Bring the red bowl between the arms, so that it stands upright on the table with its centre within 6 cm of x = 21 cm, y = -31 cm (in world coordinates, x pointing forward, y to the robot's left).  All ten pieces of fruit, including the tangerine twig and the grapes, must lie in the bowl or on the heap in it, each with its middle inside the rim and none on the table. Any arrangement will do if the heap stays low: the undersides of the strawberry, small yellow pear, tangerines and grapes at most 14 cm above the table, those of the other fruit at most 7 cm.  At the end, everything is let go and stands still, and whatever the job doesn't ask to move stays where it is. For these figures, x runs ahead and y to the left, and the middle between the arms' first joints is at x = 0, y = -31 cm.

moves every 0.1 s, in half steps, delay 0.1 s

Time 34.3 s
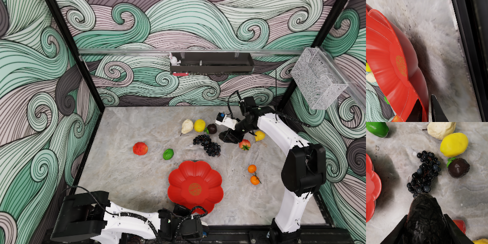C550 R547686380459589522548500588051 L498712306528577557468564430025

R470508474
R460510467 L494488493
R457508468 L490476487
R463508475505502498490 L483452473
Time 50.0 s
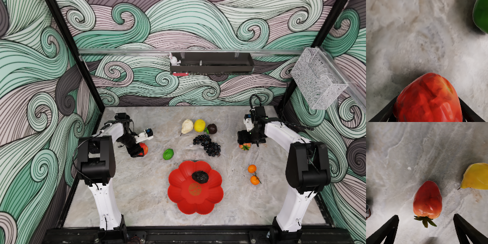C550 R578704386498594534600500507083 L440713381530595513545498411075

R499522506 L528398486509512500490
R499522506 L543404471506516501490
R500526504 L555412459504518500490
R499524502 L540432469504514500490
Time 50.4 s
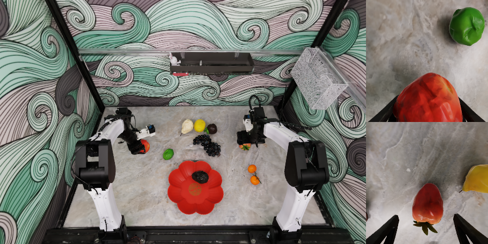C550 R578706387498594534600500507083 L446702378531594512540499409075

R499524502 L540440468506514501490
R500522504 L545446463506512501490
R500524504 L556448452504514500490
R499522502 L544458458504512502490
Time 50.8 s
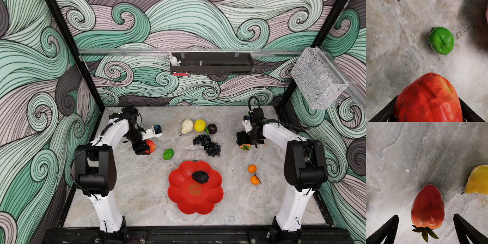C550 R578708388498594534600500507083 L454695373532594511533500405075

R499522502 L543464458502510501490
R501524503 L544468454502508501490
R500526504 L555466445502510501490
R499524502 L542468459504508502490
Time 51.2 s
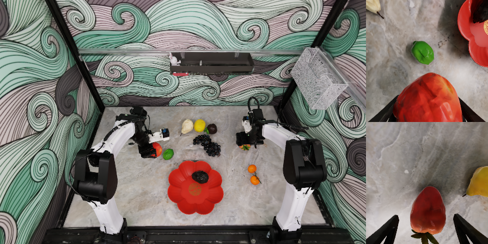C550 R578709388498594534600500507083 L463692366533594508525499403074

R499524502 L541466461504508502490
R499522502 L543470458504506502490
R501524503 L551470448504508502490
R500522500 L540472459504508502490
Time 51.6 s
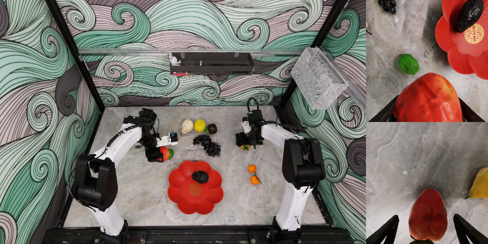C550 R578711389498594534600500507083 L472689359534594505519499402075

R500522500 L538474462505506502490
R499522502 L541480461505506502490
R501524503 L551482453505508502490
R499522502 L541480466505506502490
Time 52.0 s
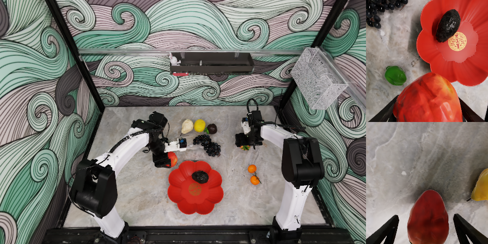C550 R578713389498594534600500507083 L481687351534594502512498401074

R500520500 L538492473508506501490
R500516500 L540506474508504501490
R500516500 L550516465508508501490
R501516498 L540506478511506500490
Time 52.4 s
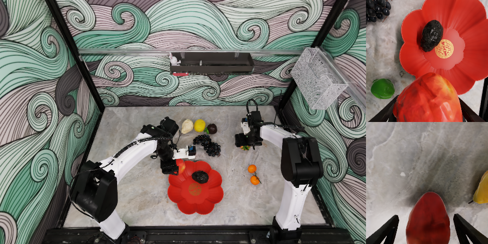C550 R578714390498594534600500507083 L490689343534594498505496400074

R499516497 L529520493512506499490
R500514496 L523540503512504497490
R500514496 L523558502512508499490
R500514496 L522544505512506499490
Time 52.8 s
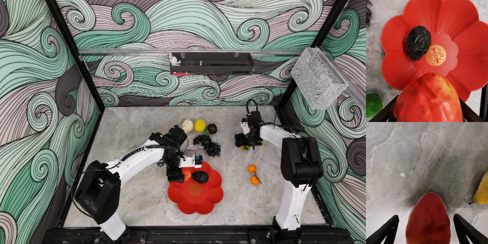C550 R578714390498594534600500507083 L495695337533594496500495400074

R501514498 L519542517514506497490
R501512498 L511542525512504497490
R501512498 L507546523511504500490
R499508497 L506542522511504500490
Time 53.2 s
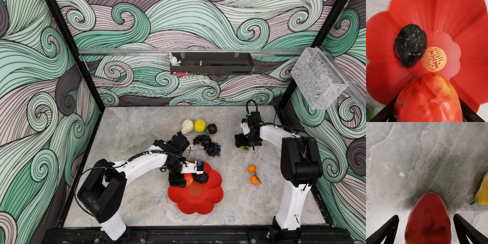C550 R578715390498594534600500506083 L497702336534594495497496400074

R499508497 L506532520511504500490
R499508497 L505524519512504499490
R499508497 L505516519511504500490
R499508497 L503516519509504500490
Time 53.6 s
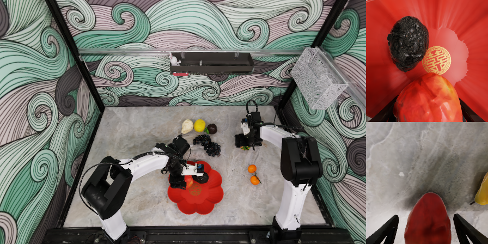C550 R578715390498594534600500506083 L497708336534594496496497400074

R499508497 L502516516508504501490
R499508497 L500520515508504501490
R499506497 L499522513508504501490
R498506499 L499518513508502501490
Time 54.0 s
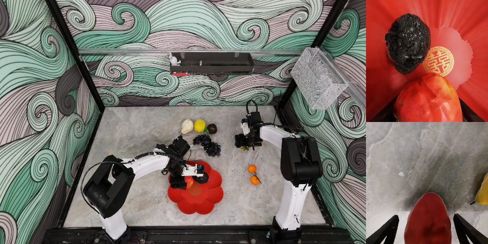C550 R578715390498594534600500506083 L498710337534594496496497400074

R500504500 L501512513508502501490
L502506516508502501490
L500504515508502501490
L499504513508502501490
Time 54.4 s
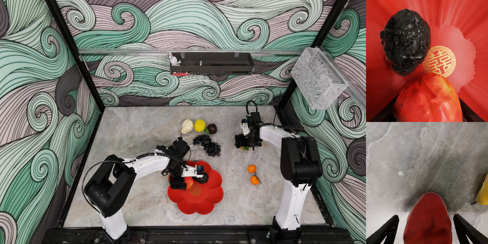C550 R578716390498594534600500506083 L498711337535594496496498400074

L499504513507502503490
L499504513505502502490
L499502513505502502490
L499502513505502502490
L499500513508502501490
L499500513508502501490
L499500513508502501490
L499500513507502503490
L499500513505502502490
